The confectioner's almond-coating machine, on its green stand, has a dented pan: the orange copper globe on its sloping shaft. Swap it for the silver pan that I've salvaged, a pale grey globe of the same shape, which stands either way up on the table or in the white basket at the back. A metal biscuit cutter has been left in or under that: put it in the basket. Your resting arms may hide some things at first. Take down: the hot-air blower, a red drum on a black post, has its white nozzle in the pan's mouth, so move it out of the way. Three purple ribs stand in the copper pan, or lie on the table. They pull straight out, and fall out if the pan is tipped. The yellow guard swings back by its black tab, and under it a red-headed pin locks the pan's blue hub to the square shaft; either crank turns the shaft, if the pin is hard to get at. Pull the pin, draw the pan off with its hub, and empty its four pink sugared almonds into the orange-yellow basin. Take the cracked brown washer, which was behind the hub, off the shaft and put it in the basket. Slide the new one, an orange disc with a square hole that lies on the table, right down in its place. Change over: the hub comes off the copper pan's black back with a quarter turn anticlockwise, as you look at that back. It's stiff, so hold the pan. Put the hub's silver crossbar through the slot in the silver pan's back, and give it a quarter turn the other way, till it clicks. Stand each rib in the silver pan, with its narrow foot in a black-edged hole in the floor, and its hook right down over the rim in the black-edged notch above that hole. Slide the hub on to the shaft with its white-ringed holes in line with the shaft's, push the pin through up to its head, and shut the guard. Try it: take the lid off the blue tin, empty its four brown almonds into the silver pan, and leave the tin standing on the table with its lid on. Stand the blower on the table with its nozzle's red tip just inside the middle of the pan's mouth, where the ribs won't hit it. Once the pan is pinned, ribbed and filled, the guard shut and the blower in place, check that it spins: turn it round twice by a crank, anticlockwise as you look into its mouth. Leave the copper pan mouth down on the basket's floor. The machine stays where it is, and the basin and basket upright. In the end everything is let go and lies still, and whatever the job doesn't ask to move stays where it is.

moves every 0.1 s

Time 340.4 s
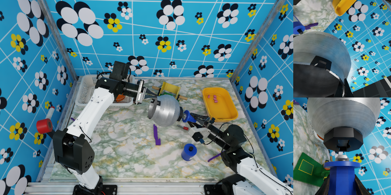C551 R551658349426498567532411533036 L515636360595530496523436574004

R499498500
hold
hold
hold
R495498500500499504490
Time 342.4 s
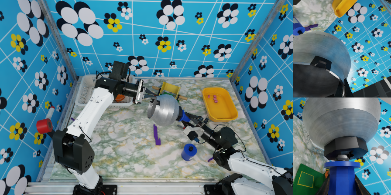C551 R544660351425489566543416534036 L515636361595531497522436574004

R493501500503499500490 L501500497
R493503499502499498490 L502499497
R494494498503500496490 L502499497
R494486498504500494490 L502498497
R496483497503501492490 L502498497
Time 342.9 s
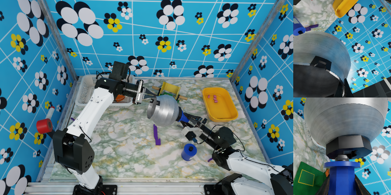C551 R544661351426491567540415533036 L515637361595531497523437574004

R497480497502501491490 L502497497
R498479496502501492490 L502497498
R499478496502501493490 L501498498
R499479497503499496490 L501498499
R498480497503498498490 L501499499
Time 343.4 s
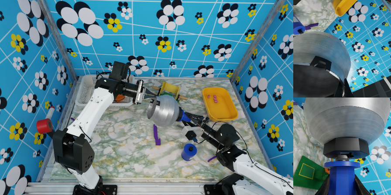C551 R545659350427499569533412534036 L515637360595530496523437574004

R497482498504498499490
R497482498504498500490
R497482498504498500490
R497482498504498501490
R498485498504498501490
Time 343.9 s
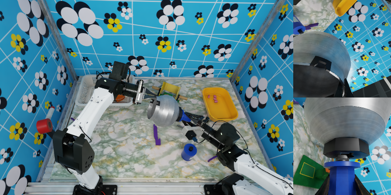C551 R545659350427501569532412535036 L515637360595530496523437574004

R499488499504498501490
R499488499504498501490
R497488498504498501490
R497488498504498501490
R497488498504498501490
R498488498504499502490
R497488498504498502490
R498488498504499501490
R498488499504499501490
R498488499504499501490
R498488499504499501490
R498488499504499501490
R498488499504499502490
R498488499504499501490
R498488499504499501490
R498489499504499501490
R498489499504499502490
R498489499503499502490
R498489499503499502490
R498488499503499502490
R498489499503499502490
R498489499503499502490
R498489499503499502490
R498489499503499502490
R498488499504499502490
R498489499503499502490
R498489499503499502490
R501491497503498502490
R504492496503498502490
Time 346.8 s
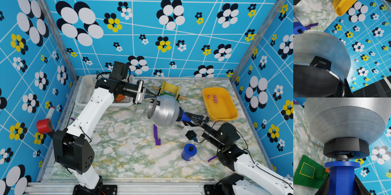C551 R545659350427501568531412534036 L515637360595530496523437574004

R507494495503498503490
R507496494503498503490
R507501495502498502490 L498500501
R507504496 L497500502
R509507497 L497500502
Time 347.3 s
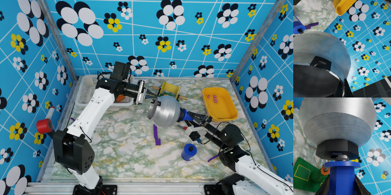C551 R547655349425494566533411530036 L516637360595530495523437574004

R509512497 L497500502
R507514498496500499490 L497500502
R504515499495500499490 L497499502
R503515499495501499490 L497499502
R503514500495501499490 L497499502
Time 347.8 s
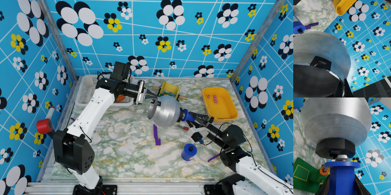C551 R548655348424493565533410529036 L516637360595530495523437574004

R504515501495502499490 L497499502
R505516502495502499490 L497499502
R505516502495502499490 L498499502
R504516502494502499490 L498499502
R503516502494502499490 L499499501
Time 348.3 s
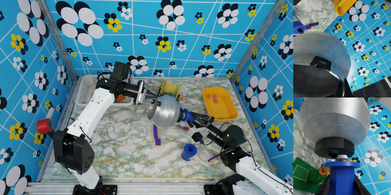C551 R548655348425492565534410528036 L516637360595530495524437574004

R503517502494502499490 L499499501
R503517502494502499490
R503517502494502499490 L499499502
R503517502494502499490 L499499502
R503518502494502499490
R503515502494502499490
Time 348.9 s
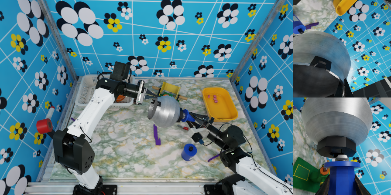C551 R548656348425493565534410529036 L516637360595530495524437574004

R503512502495502499490
R503511502495502499490
R503511502495502499490
R503512502495502499490
R503512502495502499490
R503511502496502499490
R503511502496502499490
R503511502496502499490
R503511502496502499490
R503511502496502499490
R503510502496502499490
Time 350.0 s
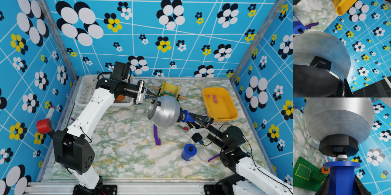C551 R549657348425494566534411530036 L516637360595530495523437574004

R503508502496502499490
R502506502497501499490
R501505502
R501503501
R501503501
R501503501
R498504501498500503490
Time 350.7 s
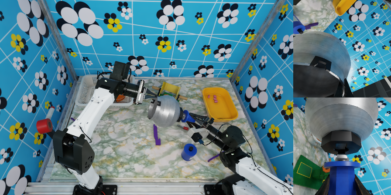C551 R549658349426495567534411531036 L516636360595530496523437574004

R495504501498499507490
R494502501499498511490
R493495500502498514490
R495487498505498512490
R497482497506499509490
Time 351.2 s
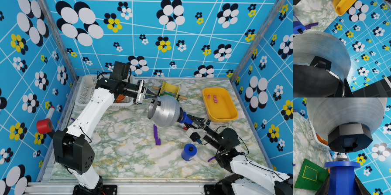C551 R548662350426491566542416536036 L516636360595530496523437574004

R497478498506500506490
R493481500505500503490
R492485501504500502490
R492484502504500501490
R493485503504500501490
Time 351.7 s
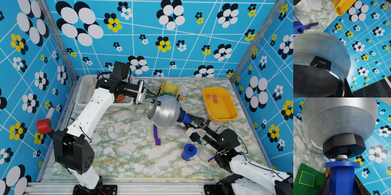C551 R546659349426487566544417534036 L516636360595530496523437574004

R493486503503500501490
R493495503
R494501503
R493503503
R494502501503500500490
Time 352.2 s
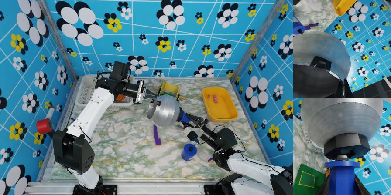C551 R544661351426488566544417534036 L515636360595530496523437574004

R494502500503500499490
R494504499502499498490 L501500498
R494497499503500495490 L501500498
R495489498504500494490
R497485497503501492490
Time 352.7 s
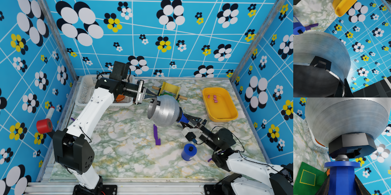C551 R544662351427490568542416533036 L515636360595530497523437574004

R499481498502501491490
R499483498501501491490
R498484497501500491490
R498486497501499494490
R498487497502498496490
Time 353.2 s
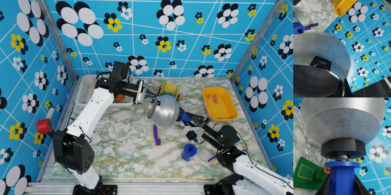C551 R545658350428497570536412532036 L515636360595530496523436574004

R497489497502498497490
R496492498502498498490
R497492499502498498490
R496490499503498499490
R496491498503498500490
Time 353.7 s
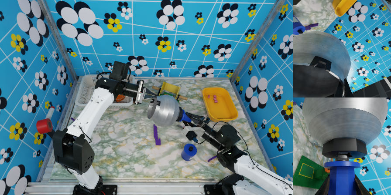C551 R545659350428499570534412534036 L515636360595530496523436574004

R496492498503498501490
R497493498503498501490
R496492498503498501490
R496493498503498501490
R496494498503498501490
R496494498502497500490
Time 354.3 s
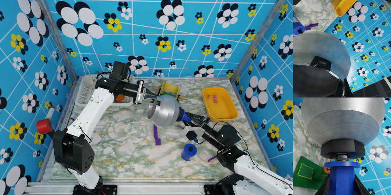C551 R545658350428498570535412533036 L515636360595530496523437574004

R496495498502497500490
R496495498502498500490
R496495498
R497495498
R497495498
R497495498
R497495498
R497495498
R497495498
R497495498
R497495498
R498495499
R498495499
R498495499
R498495499
R498495499
R498495499
R498495499
R498495499
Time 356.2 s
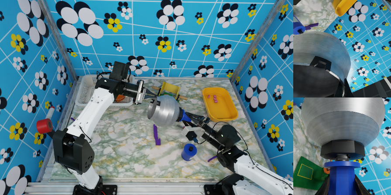C551 R545658349428498569534412532036 L515637360595530496523437574004

R498495499
R501494498502498501490
R504493497503497502490
R507495496503497502490
R509497495503496502490
R508500496
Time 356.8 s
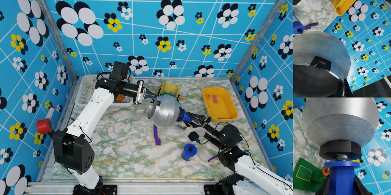C551 R546656349425495567534411531036 L515636360595529496523436574004

R509503497
R509507497
R510510498
R508511499
R505510499497501500490
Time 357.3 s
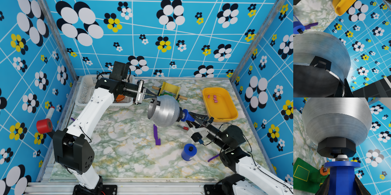C551 R548655348424493565534410529036 L515636360595529496523436574004

R505509499497501500490
R505509500497502500490
R505513501496502500490
R506517503494503499490
R506518503494503499490
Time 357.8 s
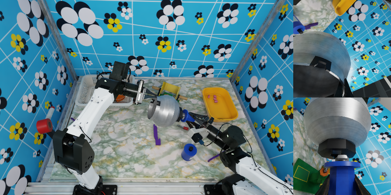C551 R548655347424492564534410529036 L515636360595529496523436574004

R506517503494503499490
R505517503494503499490
R505516503494503500490
R505516503495503500490
R505516503495503499490
R506515503495503500490
R505514503495503500490
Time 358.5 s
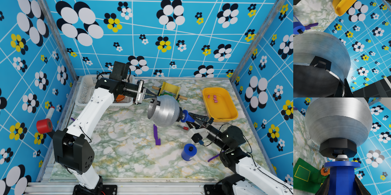C551 R548656347424493564533410529036 L515636360595530496523437574004

R505514503495503500490
R505513503495503500490
R505513503495503500490
R505513503495503500490
R505513503495503500490
R505513503495503500490
R505512503496503500490
R504508503497503500490
R503505503
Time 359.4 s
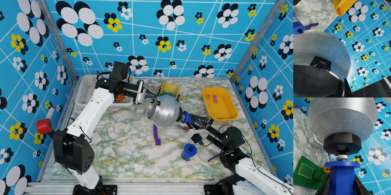C551 R549658348425495566534411531036 L515637360595530496523437574004

R502503502
R502503501
R501503501
R501502501
R501502501
R501502501
R501502501
R501502501
R501502501
R498501501498503502490
R496500502496507505490
R494499503495510507490
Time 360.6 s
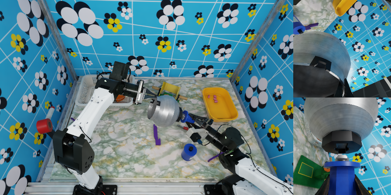C551 R548659348428495569537413532036 L515637360595530496523437574004

R494497504496511509490
R499497505498510507490
R504496506499508505490
R502488505502505503490
R497482503504503503490
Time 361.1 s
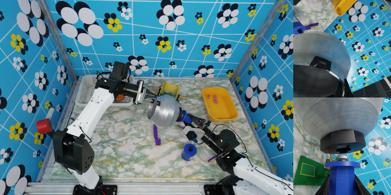C551 R547660350435496576544416533036 L515637360595530496523437574004

R493481501505501502490
R492480501505500502490
R492478502505500503490
R492478501505500502490
R493485496505500502490
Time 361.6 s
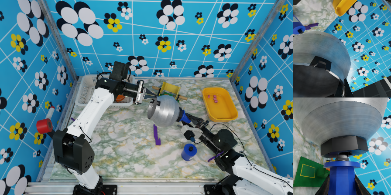C551 R545660350435496576544417533036 L515637360595530496523437574004

R494491492504500502490
R494494490504499501490
R494495489504498501490
R493496488505496500490
R491496487505495500490 L501498502
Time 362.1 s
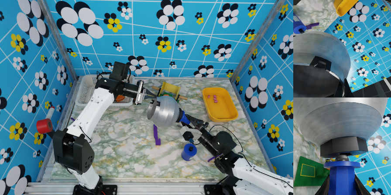C551 R545660349438495578546417531036 L515637360595530496523438575004

R491492490505492498490 L501498502
R491488493506490496490 L501498502
R491487496506487494490 L501498502
R491487498506485493490 L501497502
R492483501506487494490 L500498501
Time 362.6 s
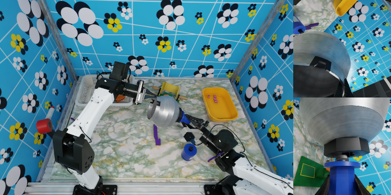C551 R545660349433496574540414532036 L515637360595530496523437574004

R492484501505488495490
R492487500504490496490
R494488499504493497490
R494489498504494498490
R494489498504495499490
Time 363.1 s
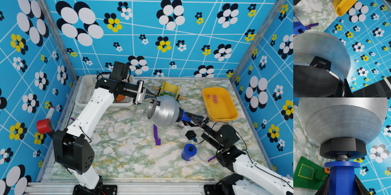C551 R545659350428498570535413533036 L515637360595530496523437574004

R494489498503496500490
R494488498503496500490
R495490497503497500490
R495493496503497500490
R495493496503497500490
R496493497503498500490
R496493497503498500490
R497493498503498500490
R496493497503498500490
R496493497503498500490
R496493497503498500490
R496493497503498500490
R496493497503498500490
R496493497503498500490
R497493498503498501490
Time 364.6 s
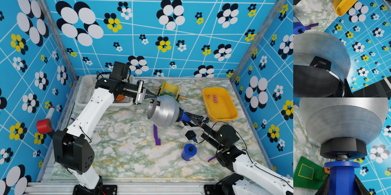C551 R545659350428498570535412533036 L515637360595530496523437574004

R497493498502498501490
R497493498502498501490
R497493498502498501490
R497493498502498501490
R497493498502498501490
R497493498502498501490
R497493498502498501490
R497494498502498501490
R497494498502498501490
R497494498
R497494498
R497494498
R498494498
R498495498
R498495498
R498495498
R501495496502497501490
R505496494503497501490
R508498494503496501490
R510500494502497501490
R510504495
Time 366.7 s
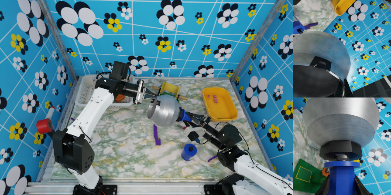C551 R545656349425494566534411531036 L515636360596529496523436573004

R511508497 L500502501
R513511499 L500503501
R514513500498503500490 L500503501
R512516502496504499490 L500503501
R510518503495504499490 L500503501
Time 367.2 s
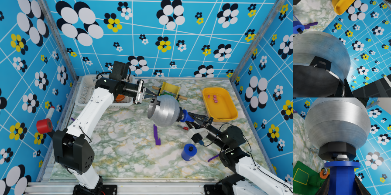C551 R546654347422491562534411529036 L515636360596529495523436573004

R509519504494505499490 L500503501
R510519505494505499490 L500503501
R510521506493506499490 L500503501
R510521507493506498490 L500503501
R510522507493507498490 L500502500
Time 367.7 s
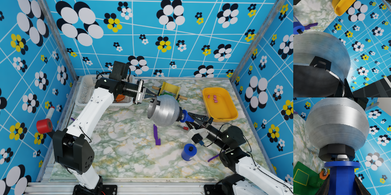C551 R546654346422490562534410529036 L515636360595530496523436573004

R510521507493507499490 L500502500
R510521507493507498490
R511521508493507498490
R511521508493507498490
R510521507493507499490
R510521507493507499490
R510521507493507498490
R511521508493507498490
R511521508493507498490
R511521508493507498490
R510521507493507499490
R510521507493507499490
R510521507493507498490
R511521508493507498490
R511521508493507498490
R510521508493507498490
R510521507493507499490
R510521507493507498490
R511521508493507498490
R511521508493507498490
R510521508493507498490
R510521507493507498490
R510521507493507498490
R510521508493507498490
R511521508493507498490
R511521508493507498490
R510521508493507498490
R510521507493507498490
R510521507493507499490
R510521508493507498490
R511521508493507498490
R511521508493507498490
R510521508493507498490
R510521507493507498490
R510521507493507498490
R510521508493507498490
R511521508493507498490
R511521508493507498490
R510521508493507498490
R510521507493507499490
R510521507493507499490
R511521508493507498490
R511521508493507498490
R510521508493507498490
R513530511489513500490
R517540515484520502490
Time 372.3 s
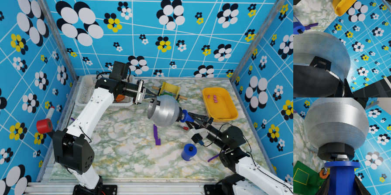C551 R547655347424491564535411529036 L515636360595530496523436574004

R515538515484523504490
R513530515486523505490
R515521515489519504490
R518519515491516502490
R515514513494513501490
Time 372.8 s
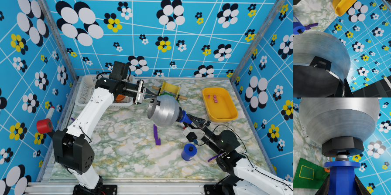C551 R546659348433493574543415531036 L515636360595530496523436574004

R509508512496510500490
R506508510496509500490
R505506510496508500490
R506504509497508500490
R506504510497508500490
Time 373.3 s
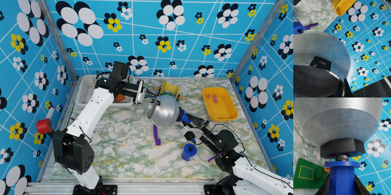C551 R545658349435494575544416531036 L515636360595530496523436574004

R507512505496507499490
R507518501496507498490
R506520498496506498490
R506521497496506498490
R505522495496503497490
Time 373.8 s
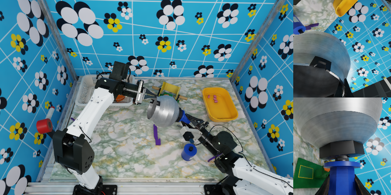C551 R544659348437493578546416529036 L515637360595531496523437574004

R503522495497502497490
R504519499497499495490 L501498500
R505517504497498493490 L500498501
R506517507496496491490 L500498501
R505516508496495490490 L500497501
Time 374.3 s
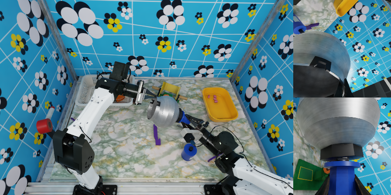C551 R544658348433492574542414529036 L515637360595531496523438575004

R505515510495495490490 L500498501
R505514511495496492490 L500498501
R505514510495498493490
R506513509495501495490
R506514507495502496490
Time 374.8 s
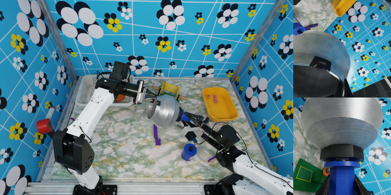C551 R544657349427495568535412531036 L515636360595530497523436573004

R508515508495504497490
R509515508494505497490
R509515508495505497490
R503506504497502499490
R498498500500499500490
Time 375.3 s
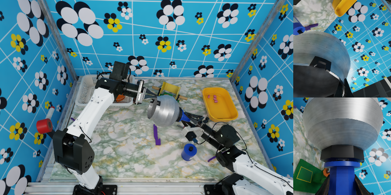C551 R544657349426496567534412532036 L515637360595530497523436574004

hold
R502500503
R503502504
R503502504
R503502504
R503502504
R503502504
R503502504
R503502504
R503502503
R503502503
R503502503
R503502503
R503502503
R503502503
R503502502
R502502502
R502502502
R502502502
R502502502
R502502502
R502502502
R502502502
R502502502
R502502502
R499498499500500501490 L501501500
R495494496501499501490 L502502500500500501496
R493489493503496502490 L504504499500501501496
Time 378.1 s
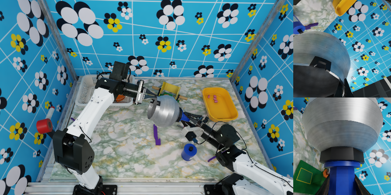C551 R543657349425496567534412532036 L515637360595530496523437574004

R490483490505494503490 L506506498499502501496
R489480488507493504490 L507505497
R488478487507492504490 L508506497
R488478487505491504490 L508506497
R489478487504490504490 L508506497
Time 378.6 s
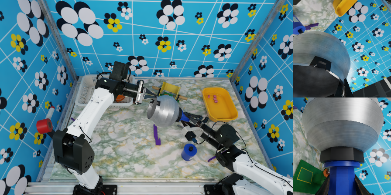C551 R543657349426496567534412533036 L515637360595530496523437574004

R488477487500489504490 L508506497
R489477487498488505490 L508506496499503501496
R489477487495486505490 L509505496499503500496
R489477486492485506490 L509505495500503500496
R489478486488484506490 L510506495501504500496
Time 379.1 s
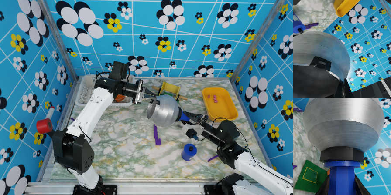C551 R542656349423503564531415542036 L514637361595530497521441578004

R490479486485484507490 L510506495503505500496
R500500500500500500490 L500500500500500500496
R500500500500500500490 L500500500500500500496
hold
hold
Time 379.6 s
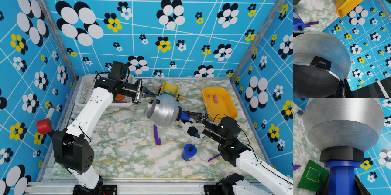C551 R542655350422506562529416546036 L514637361595530498520444580004

hold
L500500500500500500496
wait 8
R500500500
hold
hold
hold
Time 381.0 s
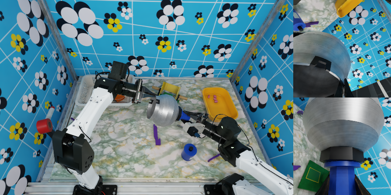C551 R542656350421506562530416546036 L514637361595530498520444581004

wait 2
R499500500502500499490
R500500500504501500490
R501499501505502500490
R501499501505502500490
R501499501504502499490
R501499501503502499490
